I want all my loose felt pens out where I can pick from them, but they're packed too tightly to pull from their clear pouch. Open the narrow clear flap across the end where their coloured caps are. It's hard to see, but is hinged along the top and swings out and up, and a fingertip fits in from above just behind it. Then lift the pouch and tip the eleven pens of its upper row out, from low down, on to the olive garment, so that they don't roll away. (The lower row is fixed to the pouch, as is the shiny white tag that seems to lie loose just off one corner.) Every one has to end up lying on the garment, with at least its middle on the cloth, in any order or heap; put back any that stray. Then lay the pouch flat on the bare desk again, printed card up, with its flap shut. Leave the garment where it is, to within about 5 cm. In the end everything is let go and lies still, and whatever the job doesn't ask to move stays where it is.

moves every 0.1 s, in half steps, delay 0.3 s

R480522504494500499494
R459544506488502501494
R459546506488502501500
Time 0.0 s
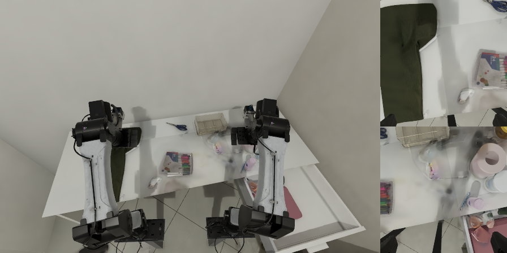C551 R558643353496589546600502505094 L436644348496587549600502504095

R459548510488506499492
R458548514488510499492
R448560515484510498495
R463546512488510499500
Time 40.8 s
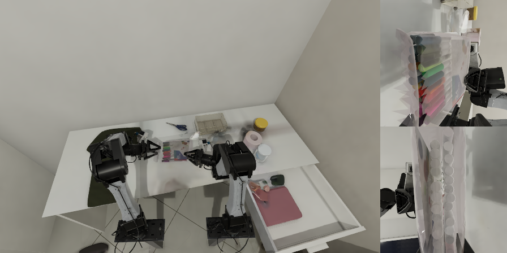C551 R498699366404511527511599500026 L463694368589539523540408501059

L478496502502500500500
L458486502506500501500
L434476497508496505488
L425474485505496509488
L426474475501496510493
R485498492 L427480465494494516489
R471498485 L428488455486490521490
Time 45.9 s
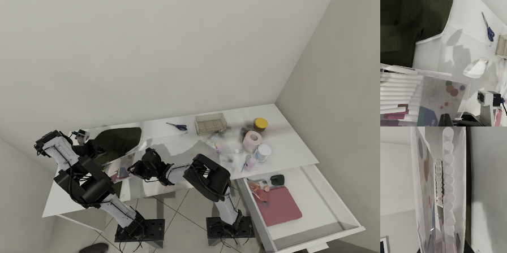C551 R429696341412543519544590504026 L404675354542575551572438531000

R500498504
R500498504
R500498504
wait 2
R516498504
R532498503
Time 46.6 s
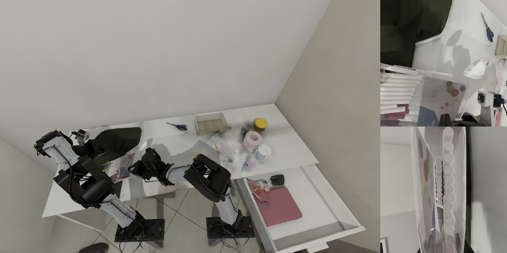C551 R430696341412543519545589504026 L404675355542575551572438531000

R550498503
R564498504
R570496505
R570494503
R570490499500494502490 L525508507498508498500
R569486497500492504490 L553512515498514496500
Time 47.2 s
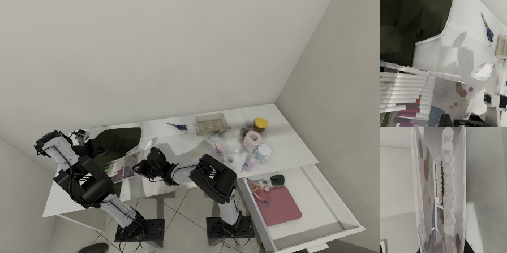C551 R440695343413544522546589503026 L404675355542575551572438531000

R561484492499490506490 L576516524499522494500
R555484489499490508490 L590512529500524496500
R546482486499488510490 L586506529502522496500
R551486491501488512490 L584504526502520496500
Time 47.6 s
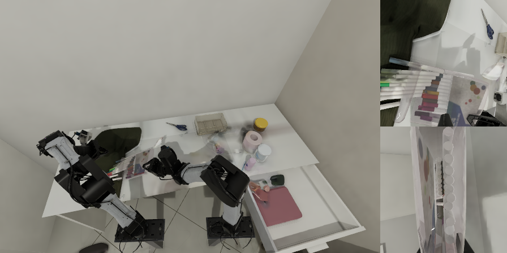C551 R452694345414545525547588502026 L411678356549574546572436527000

R557490496500488516490 L584498528504520496500
R560494498500488518490 L582494528504520498500
R560494508502488522490 L582494526504518496500
R557490518503488526490 L582496526504518496500
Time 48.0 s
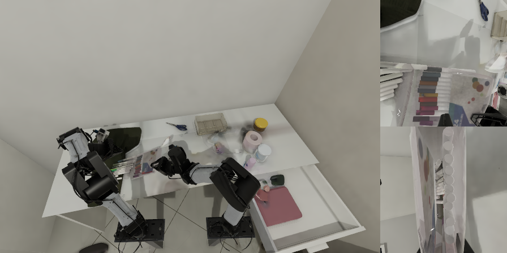C551 R461694347414545525546589501026 L423682360557573539572434520000

R556490524505488529490 L582498526502518496500
R556494524507488531490 L580502524502516496500
R556506522505486529490 L578508524502514496500
R559512518503484526490 L576518520501512494500
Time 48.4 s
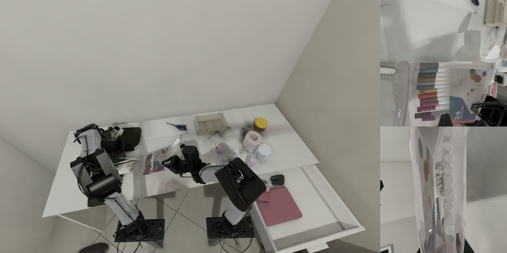C551 R475696354412538528539592498026 L438684364563571531572431509000

R555508515505484527490 L566522519500508496500
R547502509507484527490 L555526515500506498500
R536502500506482525490 L543526514
R527500495506482521490 L535522514500500500500
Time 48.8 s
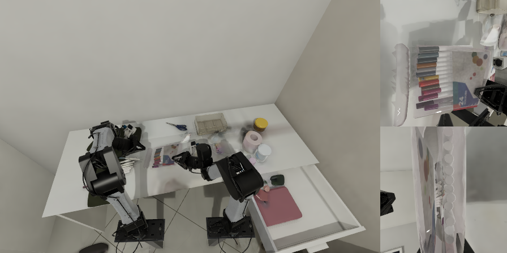C551 R486699361410531531532595496026 L449688366567570525571430503000

R519498490504482519490 L527516513
R515498489504484517490 L523512510
R511498489503484514490 L519512508500498500500
R509498489501486512490 L519510508
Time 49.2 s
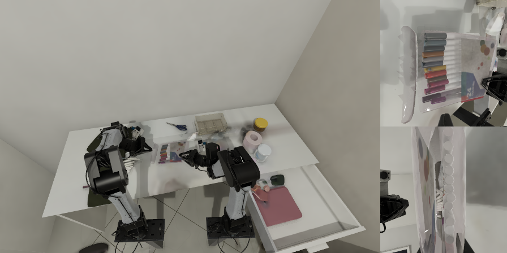C551 R493700365408524532525597498026 L455692367568570523571430502000

R507498489501486512490 L517506508
R507498491501486512490 L518506506
R509502493501488512490 L518506506500500500500
R509502493499488512490 L516506506
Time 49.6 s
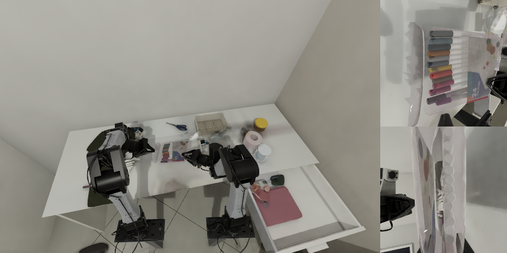C551 R496701366407521531522598499026 L458695367568570522571429503000

R503500488499488510490 L512502505
R497498486499486510490 L510502503
R496496483499486508490 L508500503
R496498483499488508490 L508498503
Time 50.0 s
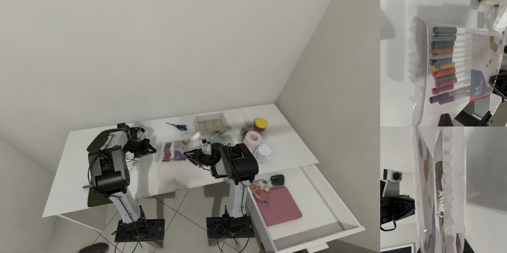C551 R498701367407519532520598499026 L459696368568569523571429503000

R496500483497488508490 L506498503
R496500483497488508490 L506498501
R498502484497490506490 L506498501
R497500488498492504490 L504498500
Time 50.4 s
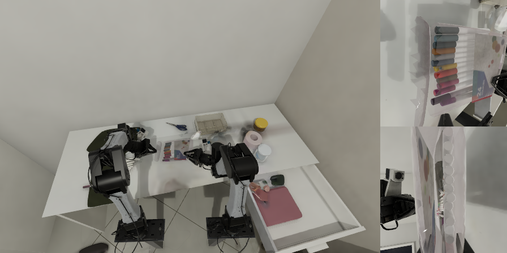C551 R498701367406518530519598500026 L459696368568569523571429503000

R499498492
R498500496
hold
hold
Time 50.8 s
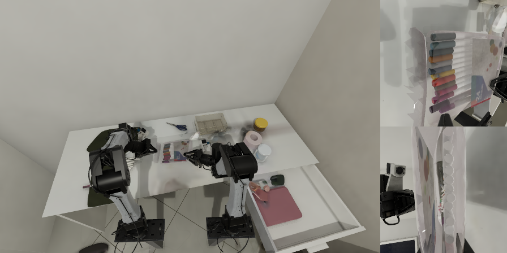C551 R497701365405516527517599500026 L460696368568569522571429504000

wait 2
L502512504
L503524506
L503540510
L503550514
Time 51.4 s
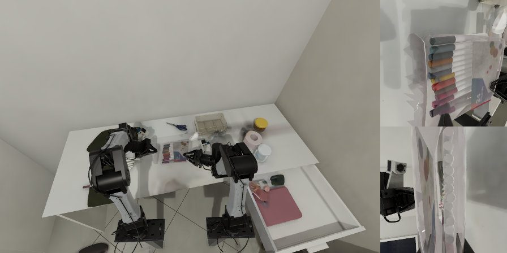C551 R497701365405516526516599500026 L460697368568569523571429503000

L495548512
L485540509
L481532506
L480530504
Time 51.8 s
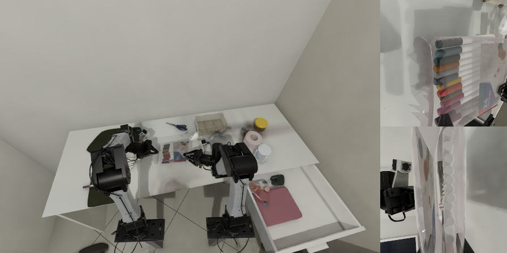C551 R497701365405516526516599500026 L461703369569569522571429504000

L482532502
L486534501
L498534500
L506532501
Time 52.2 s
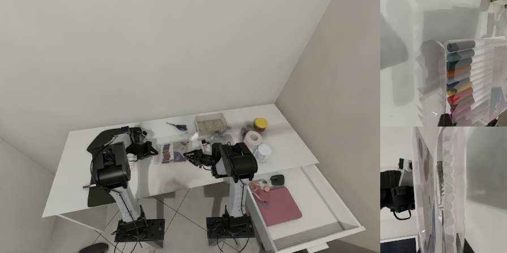C551 R497701365405516526516599500026 L459706369569569522570429504000

L514524501
L520518504
L524512504
L524508504
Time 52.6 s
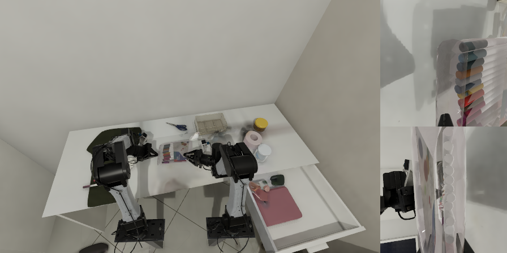C551 R497701365405516526517599499026 L460709369568569523571429503000

L516504504
R496498496 L512502501
R496498496 L484498498
R496498496 L462498494
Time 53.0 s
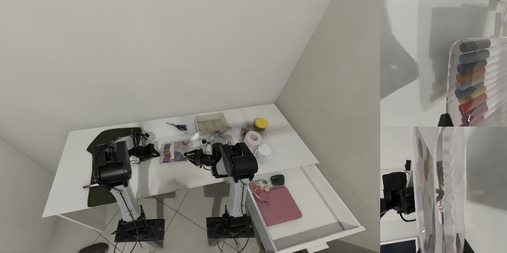C551 R498701366405516528517599499026 L462711370568569524571430503000

R496508496 L436486496498498500514
R494518495 L418474498498494500506
R496520496 L436476498
R498522498502498498490 L446464493496490500500
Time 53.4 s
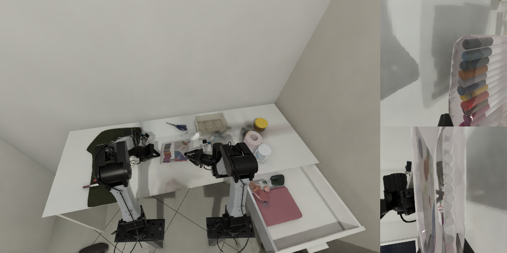C551 R498702366405517528517599499026 L457709370567570525571430505006

R498522500506498497490 L451456489492480501506
R498516500506498497490 L461458492494482501506
R498522500506500497490 L452456499491472507506
R498524500506500497490 L451464503485466513500
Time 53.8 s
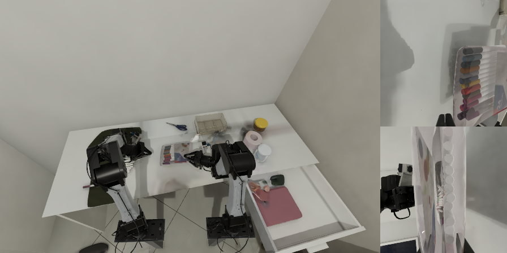C551 R498706365405518527518598497026 L448705369566570528570429511005

R496520502498502484523 L447476505476458516500
R496510504491502473523 L443484504472454519500
R495504506484504462536 L441492504470452521500
R500506502478506456516 L439496504470450523500
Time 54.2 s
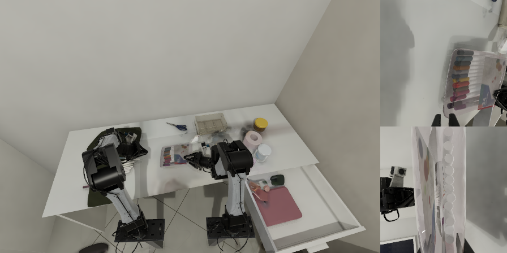C551 R497709365405519526519598498027 L444702369561573532569432524010

R517524490472508455516 L439498506470450523506
R535540475468508457508 L439498506471450525506
R552544467472508463505 L439496506471450525505
R560538466477506472500 L439496504471450525500
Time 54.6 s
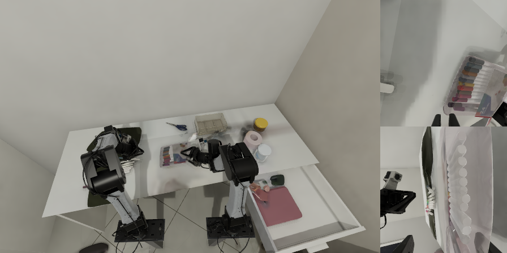C551 R495705368410536525536593496068 L437703369547583531565444551014

R565524470484504478500 L441494504469450525500
R569514475488504483500 L443498502469450525500
R561480474490502481510 L448502499468452523500
R553450473492500479510 L448512495466454521500
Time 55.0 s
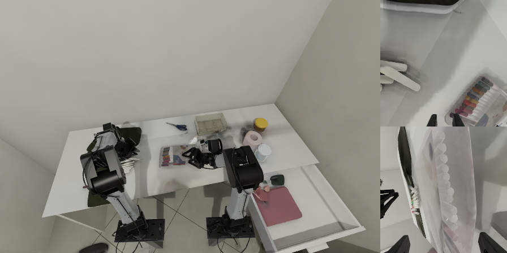C551 R502709365416549523547587487070 L430702370532590529556458571017

R541444474492500481505 L457514492470462517500
R541446470488500481509 L459514490472464517506
R542460464480502480509 L461510490474468518506
R542464462478502480505 L460508494476470516500
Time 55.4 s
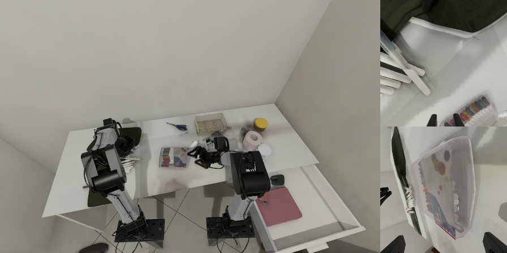C551 R508700365419553525552585490081 L425702370520595523543471585018

R534474465480502482500 L466506495481476514500
R530480465481502484506 L467508491479476514500
R528486465481504486506 L469508491479476514500
R527484469483504486500 L469506493479476514500
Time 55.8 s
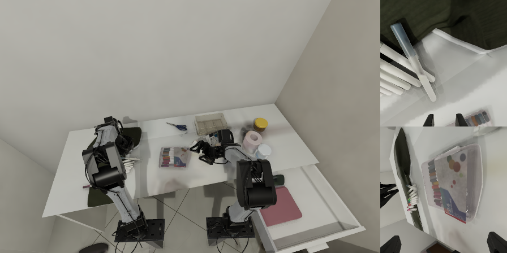C551 R511692364422558523557581488088 L422703371514597518534478592023

R527482475487504489500 L471506491481478514500
R524486478489504489500 L473506489483482512500
R520496478489504491500 L471506489481480514500
R516500479491504493500 L469506489479478514500
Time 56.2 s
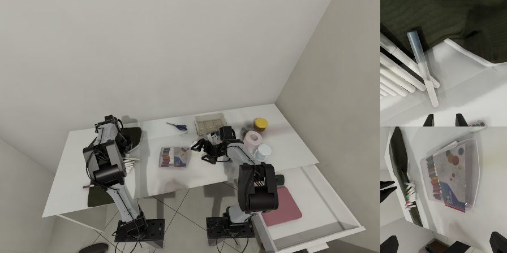C551 R513688362425562521561578485093 L419704370510599512524486596023

R514502481491504493500 L467506491476476516500
R514502485492504495500 L469506489476476516500
R514500485492504495500 L475506485481482512500
R513500487494502495500 L479506484485488511500
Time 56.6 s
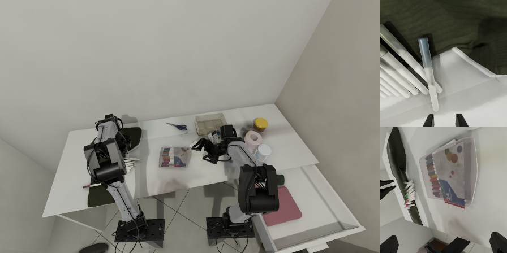C551 R514688361426564520562577483093 L417704371506600507515493599023

R511500489494502495500 L483504484487494509500
R507500493 L483502486489496509500
R504502496 L485502488491498509500
L485502490491498509500
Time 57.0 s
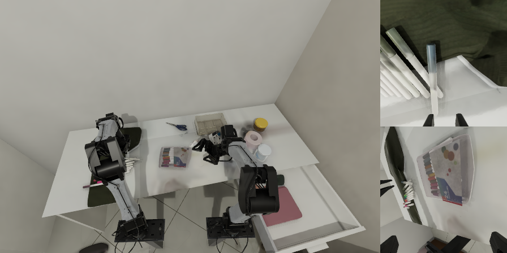C551 R515688360427565519563576482093 L416704370504600503510496599023

L487502493493498507500
L490502495494498503500
L496502496
hold
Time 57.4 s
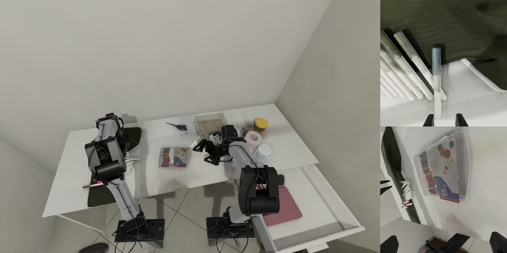C551 R516688360427566518563575480093 L414704370501600501510499600023

hold
hold
hold
hold
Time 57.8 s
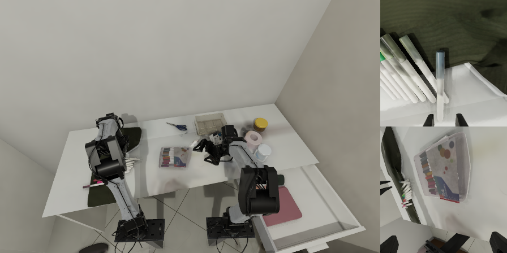C551 R516688360427566518563575480093 L414705369500600499509501600023

L490516499
L478532498
L470550499
L462566496
L472562495
L484550500504506500500
L491538505506506503500
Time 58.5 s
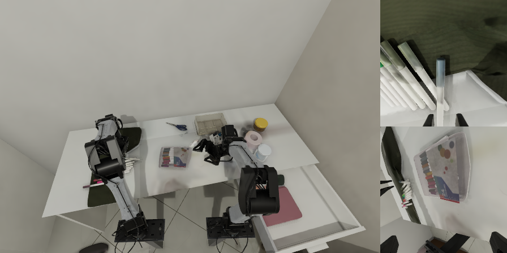C551 R516688360427566518563575480093 L410711368501600497507503600023

L493534505506506503500
L495528506
L496520502
L496514502502504500495
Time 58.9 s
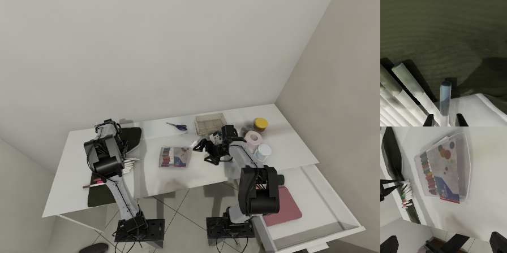C551 R516688360427566519563575481093 L409715368500600499508501600023

L498512498500504500495
L498512498500504500494
L498512496500504500494
L498510496500502500494
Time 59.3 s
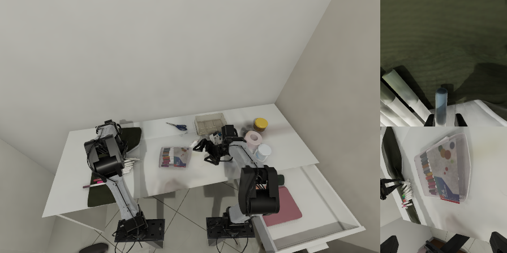C551 R516688360427566519563575481093 L409717369500600500508500600018

L498506498500502500495
L498502500500500500495
L498500500500500500495
L498500500500500500495
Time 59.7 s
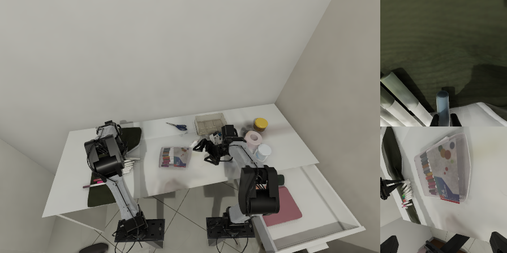C551 R516688360427566519563575481093 L409718368500600499510501600010

L498500500500500500495
L500500500500500500495
L500500500500500500507
L500486500
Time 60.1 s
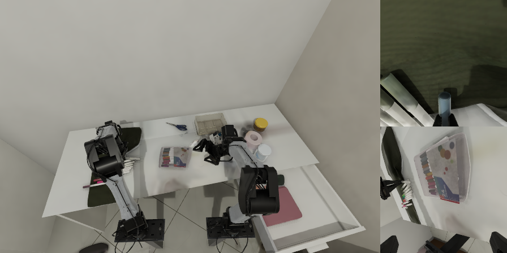C551 R516688360427566519563575481093 L409718369500600500510500599007

L500470500
L500458500
L500446500
L500452502
L502460502
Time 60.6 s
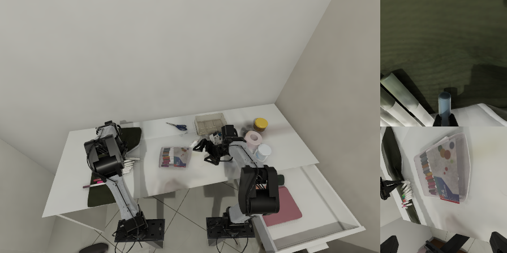C551 R516688360427566519563575481093 L409717368500600499510501599007

L502466502
L500466504
L499468506
L499468506
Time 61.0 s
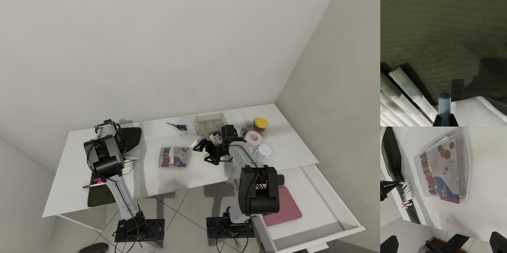C551 R516688360427566519563575481093 L409715368501600497510503599007

L497470506
L499476506
L500486504
hold
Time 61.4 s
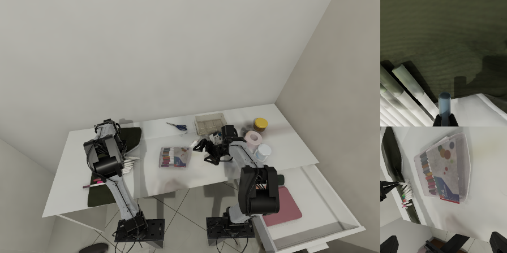C551 R516688360427566519563575481093 L409712368500600499510501599007

hold
hold
hold
hold
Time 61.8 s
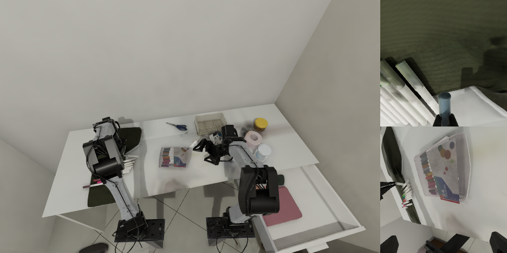C551 R516688360427566519563575481093 L408711368500600500510500600008

hold
L476504498498492498500
L452504495498486498500
L425506491498478498500
L413516487496474498500
L425526483494478495500
L429528483494478495500
L427526485494478495500
L433524489494480495500
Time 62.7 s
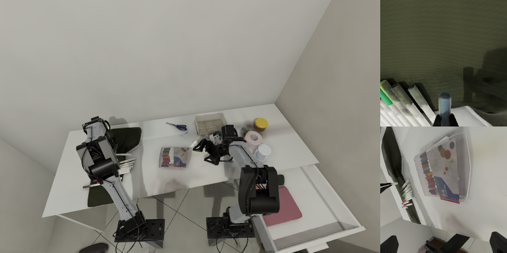C551 R516688360427566519563575481093 L393709367498600502497498600008

L449538489494482495500
L467552487493486493500
L487560491493490493500
L492562495494494495500
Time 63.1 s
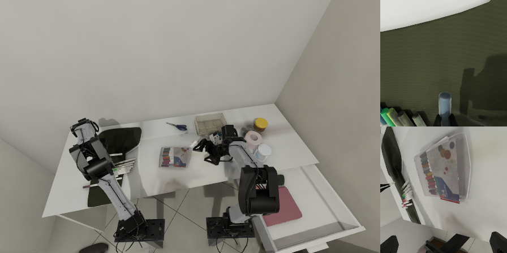C551 R516688360427566519563575481093 L383710367498600502488497599008

L494546499498496498500
L496538500
L498534498496496498514
L500532496496496496511
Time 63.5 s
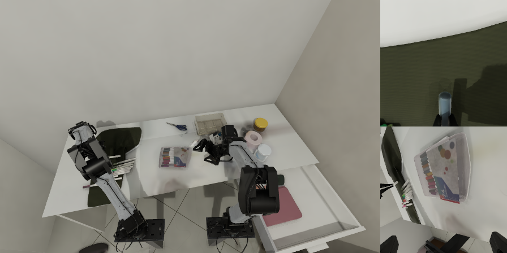C551 R516688360427566519563575481093 L381714366499600501486499599008

L501532494496496496506
L501532494496496496500
L503530494496496496500
L503520494
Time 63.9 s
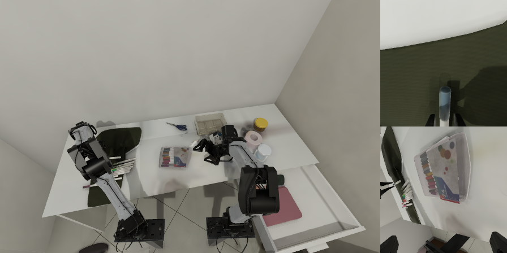C551 R516688360427566519563575481093 L381715366499600501486499599019

L502488498
L502460498
L523446490500496500518
L546434482500494500518
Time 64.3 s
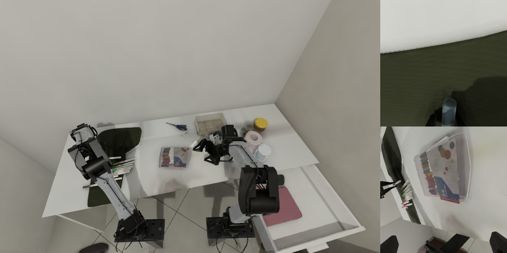C551 R516688360427566519563575481093 L381718366500600499484501599019

L571440475502492500531
L585444472504490502521
L576456483506492505511
L567468491508492505522
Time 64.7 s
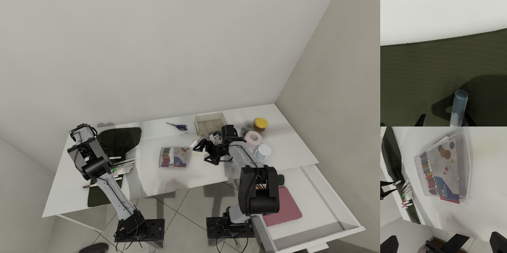C551 R516688360427566519563575481093 L385715362502600497481504598046

L555474493508492505522
L551474493508492505511
L542472498510492505500
L526470505509494507500
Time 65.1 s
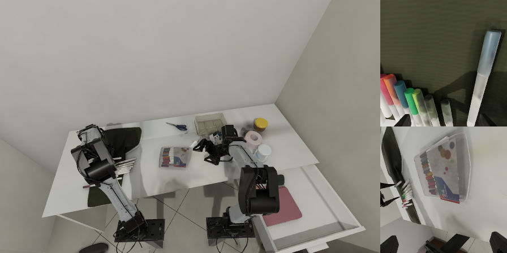C551 R516688360427566519563575481093 L398713357503600495477505597078

L522472504510496505515
L522474504508496505515
L524476500508498505508
L524474502508498505500
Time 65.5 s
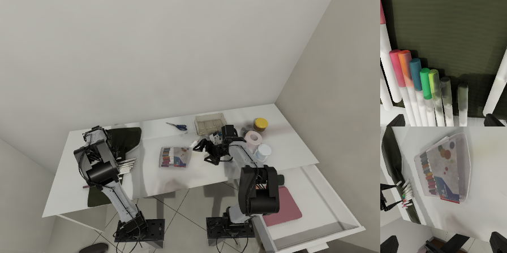C551 R516688360427566519563575481093 L403713355502600496473504596088

L522474502508500505500
L520474504508500505500
L520476502506500503500
L516476502506500503500
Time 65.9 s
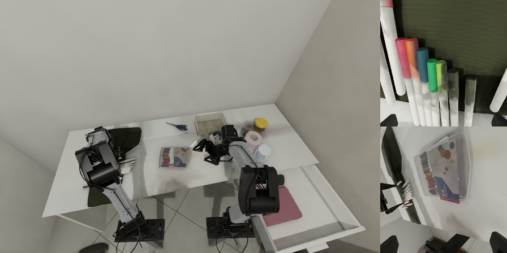C551 R516688360427566519563575481093 L406713354502600496472504596092

L512476503506500503500
L510474505508500503500
L507474507508502503500
L507476507508502503500
